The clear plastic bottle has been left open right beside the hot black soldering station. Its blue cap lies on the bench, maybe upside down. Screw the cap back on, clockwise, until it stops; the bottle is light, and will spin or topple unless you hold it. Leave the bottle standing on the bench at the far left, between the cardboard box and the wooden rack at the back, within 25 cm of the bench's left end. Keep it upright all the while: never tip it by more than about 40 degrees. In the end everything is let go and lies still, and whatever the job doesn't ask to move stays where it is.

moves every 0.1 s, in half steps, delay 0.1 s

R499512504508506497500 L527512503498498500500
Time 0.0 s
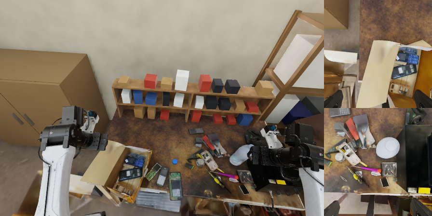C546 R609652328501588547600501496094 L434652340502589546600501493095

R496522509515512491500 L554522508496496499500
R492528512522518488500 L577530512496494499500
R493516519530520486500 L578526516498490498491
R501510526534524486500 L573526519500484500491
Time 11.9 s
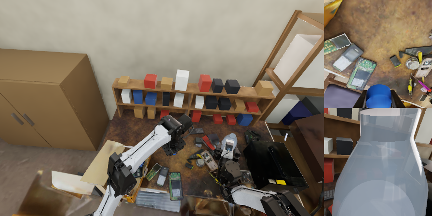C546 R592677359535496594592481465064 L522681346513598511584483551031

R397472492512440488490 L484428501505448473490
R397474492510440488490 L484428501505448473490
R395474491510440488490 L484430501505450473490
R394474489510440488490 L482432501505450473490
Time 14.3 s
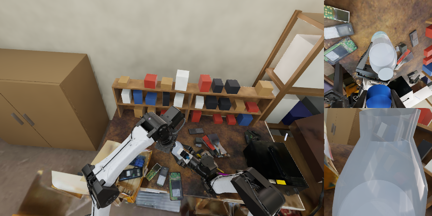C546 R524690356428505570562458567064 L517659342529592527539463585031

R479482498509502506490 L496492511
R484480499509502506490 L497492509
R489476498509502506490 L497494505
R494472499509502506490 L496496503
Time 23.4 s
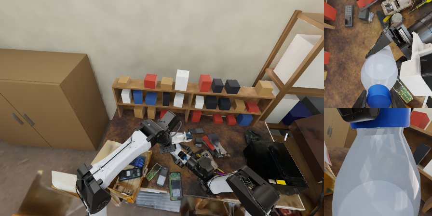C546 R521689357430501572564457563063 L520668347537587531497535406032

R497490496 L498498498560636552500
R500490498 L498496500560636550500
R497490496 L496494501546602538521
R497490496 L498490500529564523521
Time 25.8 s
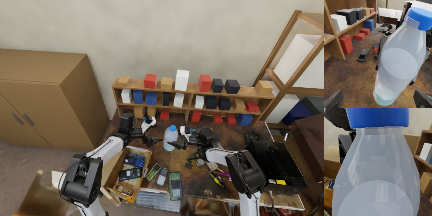C546 R514679367400497506506489599063 L505674371593526525526497404094

R504534520461472499490 L494476503494502487500
R507532515469488497490 L494476503494502489500
R510528510477500498490 L492478503494502489500
R509526517482506499490 L492480503494502489500
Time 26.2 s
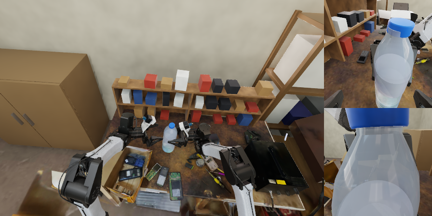C546 R513680367401496487487501599063 L505674371594525525526497404094

R508528523484510499490 L492480503494502489500
R507532527483512497490 L492480503494502489500
R507534529483512497490 L492480503494502489500
R507534529483514497490 L492482503494502489500
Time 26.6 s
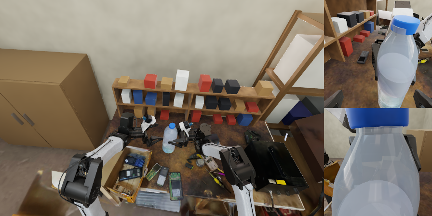C546 R513679366401495485485502599063 L505673371594525525526497404094

R508532531486514499490 L492482503494500491500
R506532531486514499490 L492482503492500491500
R506532531486514499490 L492484503492500491500
R506532531486514499490 L492484503492500491500
R506534531486514499490 L492484503492500491500
R506534531486514499490 L492484503492500491500
R506534531486514499490 L492484503492500491500
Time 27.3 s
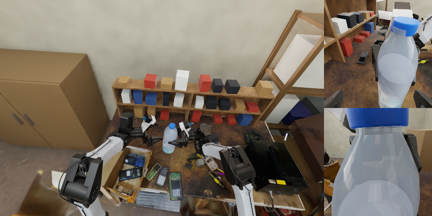C546 R513679366401495485484502599063 L505673371594524525526497404094

R506534531483514497490 L492484503494502491500
R506534531483514497490 L496486503497502492500
R505530530486514499490 L500490500
R505524528487514498490 L502494500
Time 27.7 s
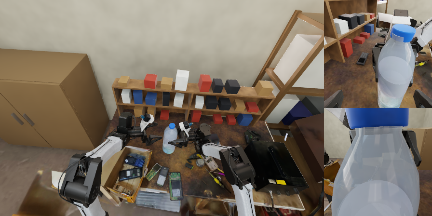C546 R514681366401496485485504599063 L504672371594522524526494404094

R505524528490514500490 L500496502
R505522528490514500490
R505522526490514500490
R505522526490514500490
R505522526490514500490
R505522526490512500490
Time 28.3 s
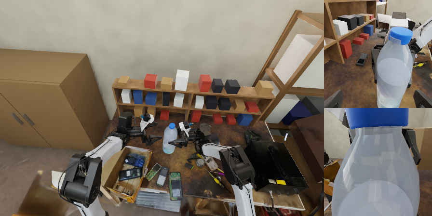C546 R514681366401496485485504599063 L504671371595522524526493404094

R505522526490512500490
R505522526490512500490
R505520526490512500490
R505518526490512500490 L500496500
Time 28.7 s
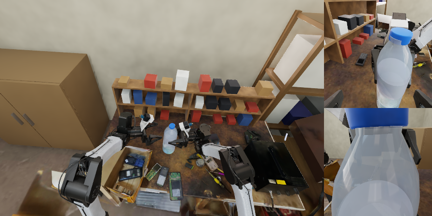C546 R514681366401496485485504599063 L504671371595521523525492404094

R505518526490512500490 L500496502
R505520526490514500490 L500496500
R505520526490512500490 L500496500
R505520526490512500490 L500496500
R505520526490512500490 L500496500
R505520526490514500490 L500496500
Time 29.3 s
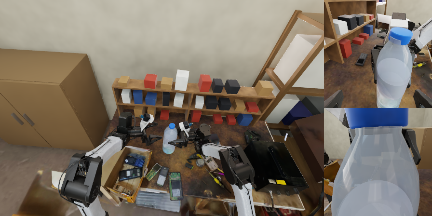C546 R514681366401496485485505599063 L504671371595521523525492404094

R505518526492512499490 L500496500
R504516522492512499490 L500496500
R503514518492510499490 L500496500
R503514518492510499490
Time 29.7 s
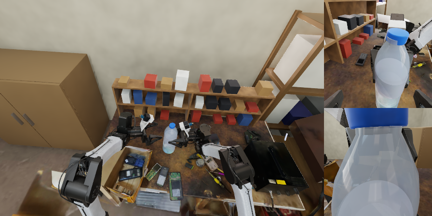C546 R514682367401495487487505599063 L504671371595521523525492404094

R503516516492508499490 L500496502
R503516516492508499490
R503516516492508499490 L530498499500510500500
R503514516494508499490 L558500498500520500500
R503514516494508499490 L562504497500522500500
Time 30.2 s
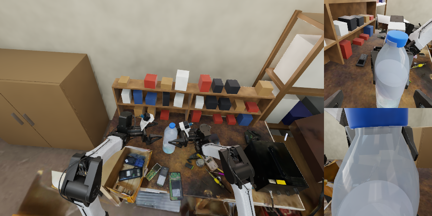C546 R514682367401495487487506599063 L505670372595521523524493403094

R503514516494508499490 L569518488496526503500
R503514516494508499490 L558524483494524503500
R503514516494508499490 L553520488496520503500
R502512514494508499490 L540520487496516503500
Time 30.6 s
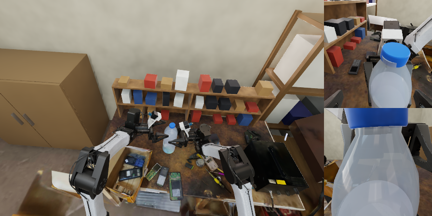C546 R514682368401495488488506599063 L515671373597520511512494401094

R502512512494506499490 L534518486496514503500
R502512512494506499490 L530516486496512503500
R502512510496506499490 L530516488498512502500
R502512510496506499490 L530518488498512502500
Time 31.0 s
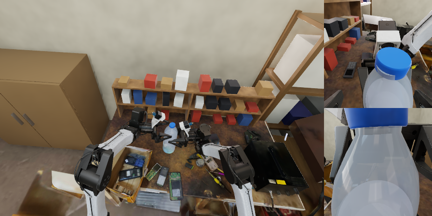C546 R514682368401495488488507599063 L519671373598520507508493401094

R502512510496506499490 L528518489496512503500
R502510510496506499490 L526518489496510503500
R502508510496506499490 L526518487496510503500
R502508510496506499490 L522516488496508503495
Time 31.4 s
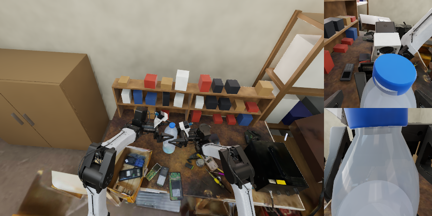C546 R514683368401496489488507599063 L522672373598521503504494400094

R502508510496506501490 L518516489496508503495
R501506508496506501490 L512514490498506502492
R501506508 L510514490498504500492
R501508508 L510514488498504500492
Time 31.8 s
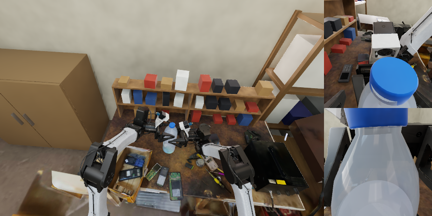C546 R514683368401496489489507599063 L523672372598521502503494400086

R503508508 L510514488496504501492
R503508506 L510514488496504503492
R503508504 L508516490496504503492
R500508502 L509516492496502503492
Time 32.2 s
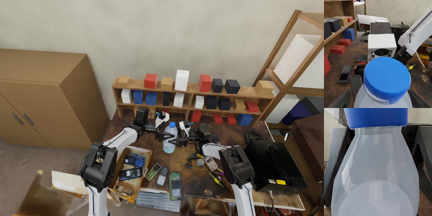C546 R514682369401495490490508599063 L523672372598520501502493400073

R500508502 L507516493496502503492
R500508500 L507516495498500502492
R500510500 L508516497498500502492
R500510498 L506516497499500504492
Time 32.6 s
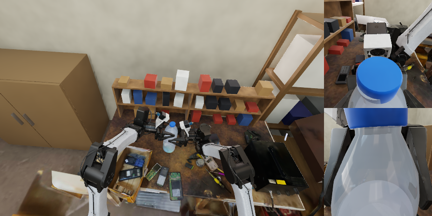C546 R514682370400495492491508599063 L524672371598520500501493400064

R500510498 L506518497499500504492
R500510498 L506516497499500504495
R500510498 L506516497499500504506
R500510498 L508516497
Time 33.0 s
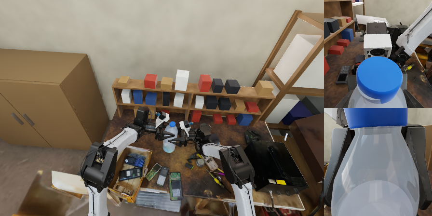C546 R514682370400495492491508599063 L524672371598520500501493400063

R500510498 L506516497
R500508498 L506516497
R500508498 L506516497
R500508498 L506516497
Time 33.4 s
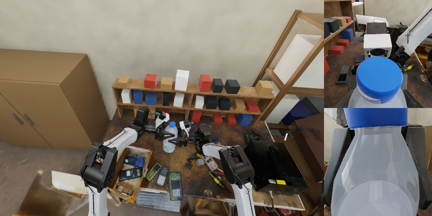C546 R514682370400495492491508599063 L524672371598520500501494400063

R500508498 L506516497
R500508498 L506516497
R502508498 L506514499
R502506498 L506514499
L506512499
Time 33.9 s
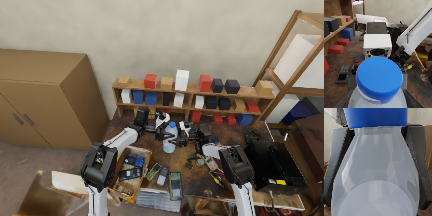C546 R514683370400495492491508599063 L524673371598520500501493400063

L506508499
L506508499
L506508499
L506508499
L506508499
L506506499
L504506499
L504504499
L504504499
L504504499
L504504499
L504504499
L504504499
L504504499
L504504499
L504504499
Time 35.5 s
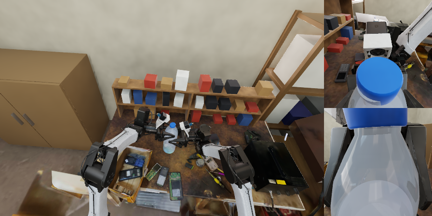C546 R515684369400495491491509599063 L524673371598521500501492400063

R500496502
R498496502
R498496502
R498496502
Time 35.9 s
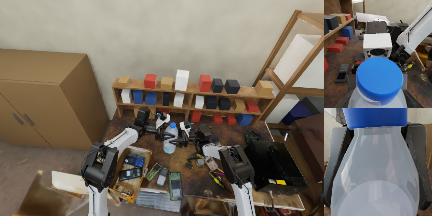C546 R515684369400496491491509599063 L524674371598521500501493400063

R498496502500500500533
R498496502500500500533
R498496502502500500527
R498494502 L492492501
